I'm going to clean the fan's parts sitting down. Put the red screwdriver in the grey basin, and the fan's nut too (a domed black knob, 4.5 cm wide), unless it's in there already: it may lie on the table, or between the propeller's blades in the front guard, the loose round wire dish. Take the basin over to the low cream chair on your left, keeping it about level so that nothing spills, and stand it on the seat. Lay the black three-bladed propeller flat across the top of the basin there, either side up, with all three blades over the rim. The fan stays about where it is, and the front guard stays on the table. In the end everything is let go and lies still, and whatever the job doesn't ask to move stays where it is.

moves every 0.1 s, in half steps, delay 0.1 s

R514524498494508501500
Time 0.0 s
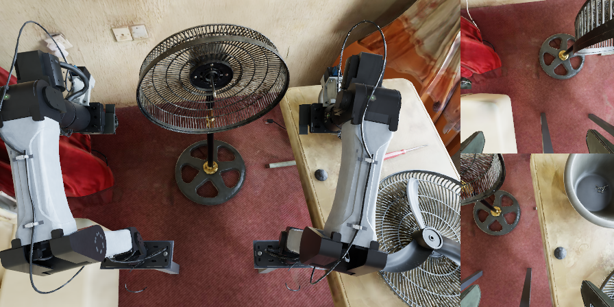C562 R561633345502588548600499498092 L420635344498589545600501503092

R530548495488516502500
R551586491481528505500
R567606490477536508500
R577626485471542509490
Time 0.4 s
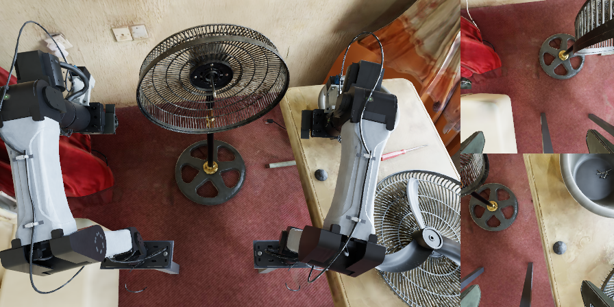C562 R567646344504592538599501488092 L420635344498589545600501503092

R580634484471546509490
R576636481471548507491
R569634478473550507495
R552616481479542506500
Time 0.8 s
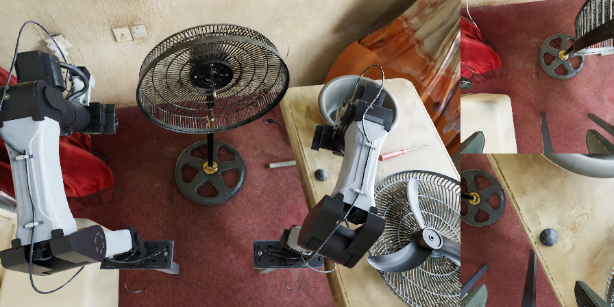C562 R580669342506597522594502465078 L420635344498589545600501503092

R538602483485534505500
R522576488492522501500
R515562491494516501500
R509536494496510499500
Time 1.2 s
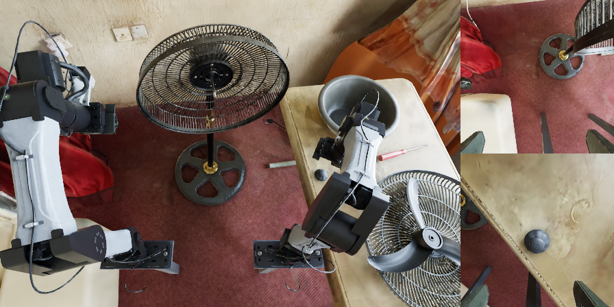C562 R584684340507599515589501454078 L420635344498589545600501503092

R507518495498508498500
R506506497500506498500
R506504499
R506502499
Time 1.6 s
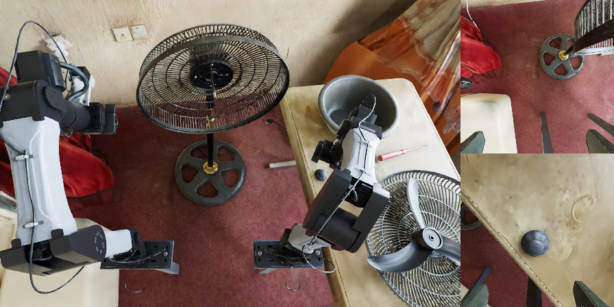C562 R584686339507599513588500453078 L420635344498589545600501503092

R506502499
R506502499
R506502499
R506502499
R504502499
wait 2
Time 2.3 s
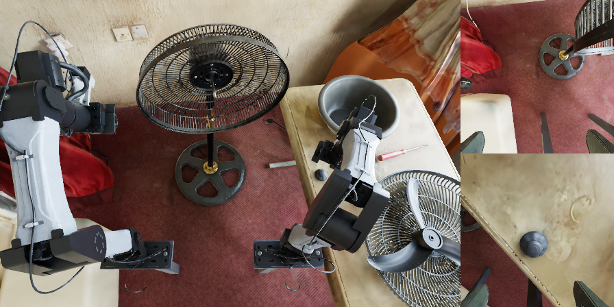C562 R584686339508599513588500452078 L420635344498589545600501503092

hold
R504522501
R505546503
R504568499
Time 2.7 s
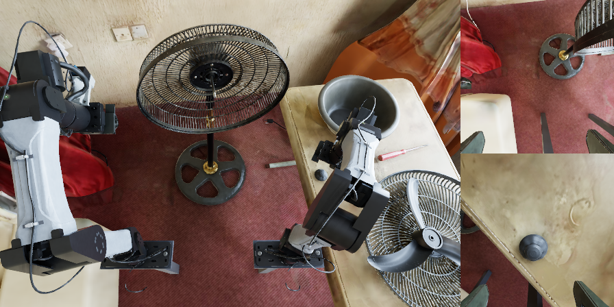C562 R585689340509598515587500451078 L420635344498589545600501503092

R502580498
R501570496
R499556494
R499542496
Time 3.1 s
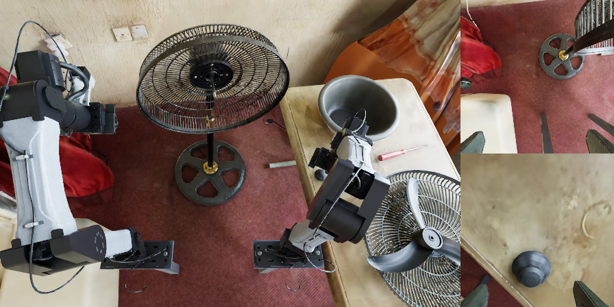C562 R586701340508599514587500451078 L420635344498589545600501503092

R500538498
R499538496
R499538496
R497526496
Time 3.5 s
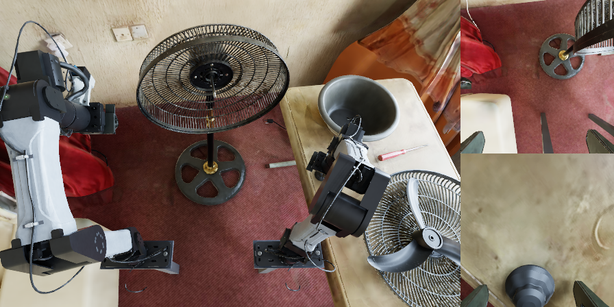C562 R586707340509599515587500450078 L420635344498589545600501503092

R497516494
R494516491494498503460
R494516491494498503460
R494516489495498505460
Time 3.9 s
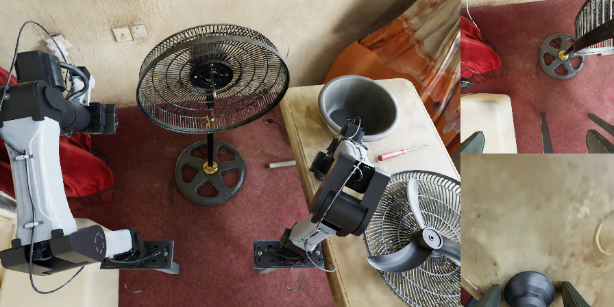C562 R587707341510598516587500450045 L420635344498589545600501503092

R494514489494498503460
R492514489495498505460
R492514489495498505460
R503462506502498500490
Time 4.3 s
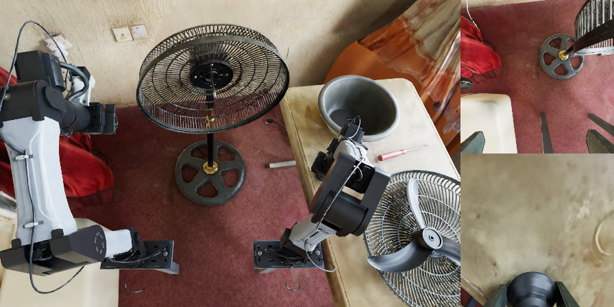C562 R587707341510598516587500450045 L420635344498589545600501503092

R512410524511498494490
R515364528518498489490
R518330533528498485490
R507320515535498480490
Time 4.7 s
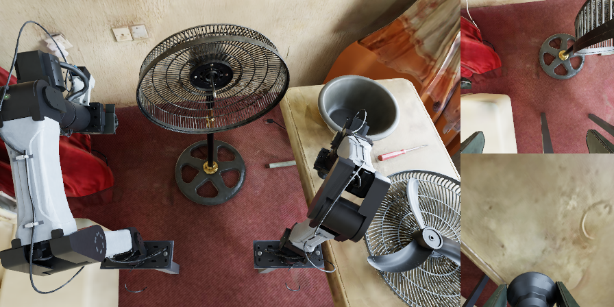C562 R587693341510598517587500450045 L420635344498589545600501503092

R498322502543498476490
R493324495552496471490
R493324493557496466490
R499348504553496468490
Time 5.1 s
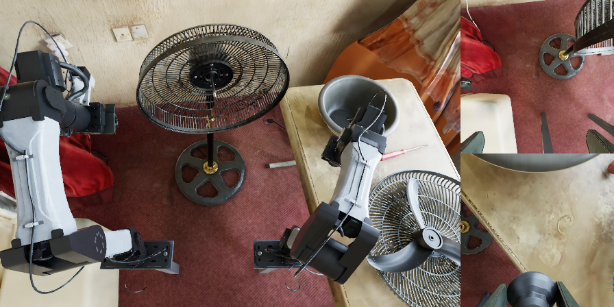C562 R586667340523589540587500450045 L420635344498589545600501503092

R507370519548496471490
R528404554537496477490
R542428578529496483490
R559462606516498489490
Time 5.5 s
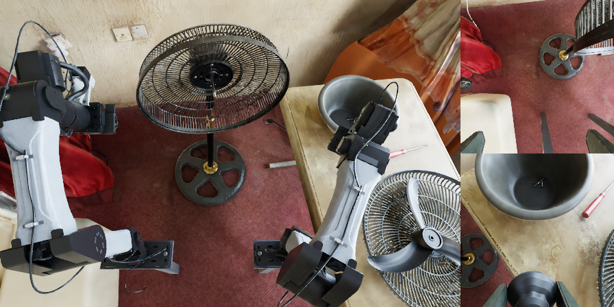C562 R590651347534573559587500450045 L420635344498589545600501503092

R567492618504498497490
R572516626494498503490
R575522627492498503490
R577516627494500503490
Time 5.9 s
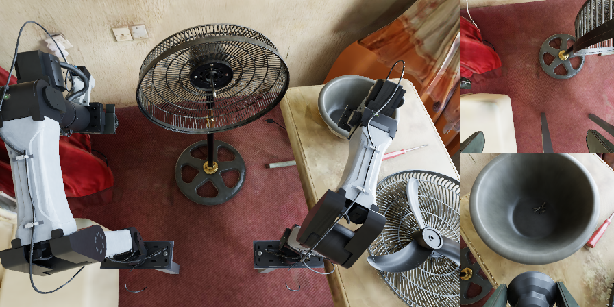C562 R602657367533576556587500450045 L420635344498589545600501503092

R579510628496500503490
R578512623494500503490
R575520617493500505490
R564524601494500503490
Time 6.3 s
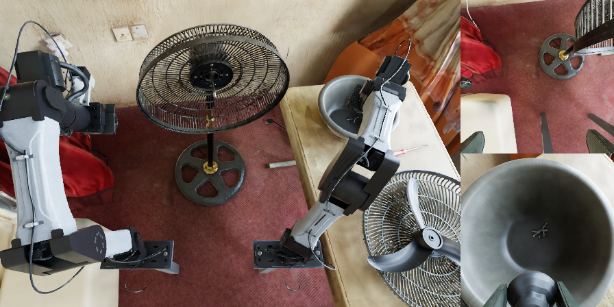C562 R615664388530581550586500449045 L420635344498589545600501503092

R555524586496500503490
R539520560
R530516546502500500490
R517504526
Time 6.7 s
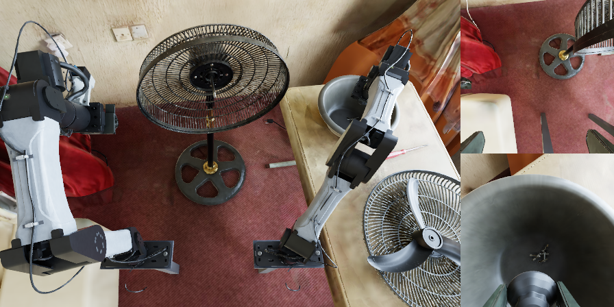C562 R622671399528584547586500449045 L420635344498589545600501503092

R509494515
R504488510
R503486508
R503486508
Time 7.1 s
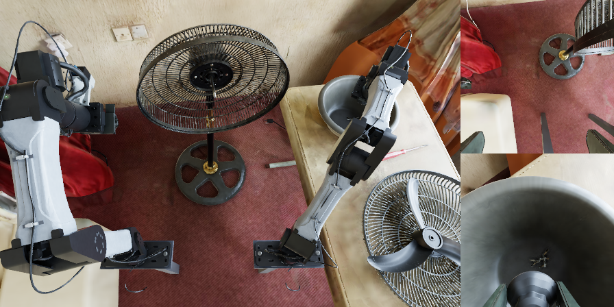C562 R622672400528584547586500449045 L420635344498589545600501503092

R503486508
R503486508
R503486508
R503486508
R503486508
R503490506
R501498504
R500504502
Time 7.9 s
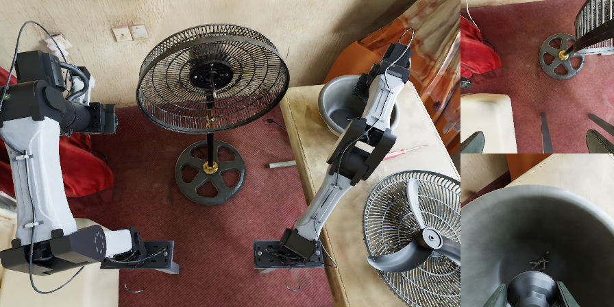C562 R623670400529583548586500449045 L420635344498589545600501503092

R500504502
R500504502
hold
hold
R500504502
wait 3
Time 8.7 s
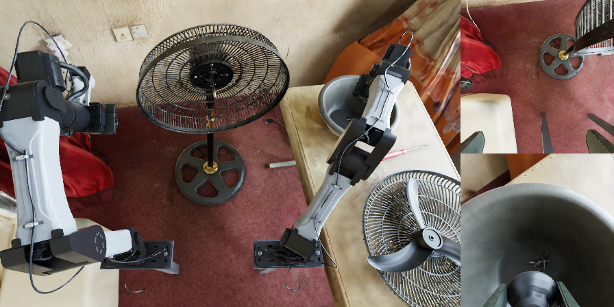C562 R623671400528583547586500449045 L420635344498589545600501503092

R500496502
R500496502
hold
hold
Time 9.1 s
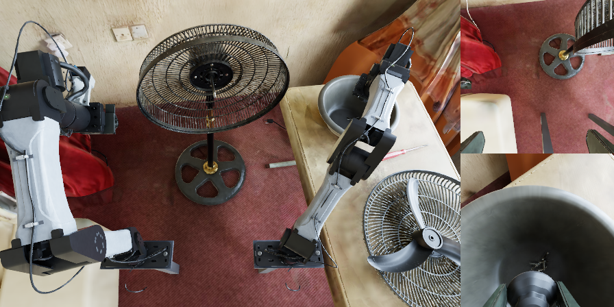C562 R623670401529583548586500449045 L420635344498589545600501503092

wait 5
R500524500
R500546502
R499584496
R494604491494500503490
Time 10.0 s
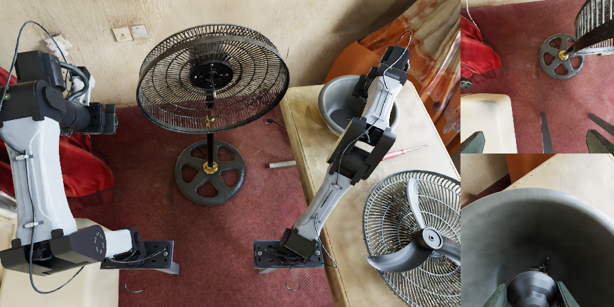C562 R624676402530582549586500449045 L420635344498589545600501503092

R494606487494500503490
R494602487
R494588487
R492582487494500503490
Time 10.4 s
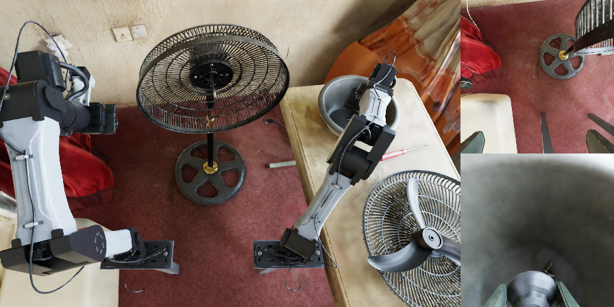C562 R624690402530582550586500449045 L420635344498589545600501503092

R494572487494500503490
R494566487494500503490
R492548487494500503517
R492534487494500503517
